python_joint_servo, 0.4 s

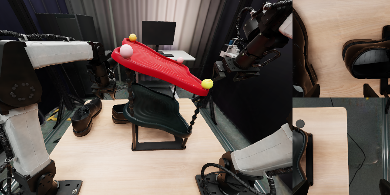R joints -13 78 98 -83 -5 -12, 280 -362 297, 46 -2 -89, -1 -100 2, 94. L joints -22 107 100 -76 -1 -15, 349 169 156, 11 -2 -99, -14 -99 1, 58. Camera -120 -8 487, 82 -4 -58, -4 -100 2
right.servo_j([-0.231, 1.357, 1.705, -1.445, -0.087, -0.211])
right.gripper.move(0.094)
left.servo_j([-0.392, 1.866, 1.745, -1.333, -0.020, -0.257])
left.gripper.move(0.058)

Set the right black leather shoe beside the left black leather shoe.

left.servo_j([-0.393, 1.864, 1.746, -1.367, -0.028, -0.258])
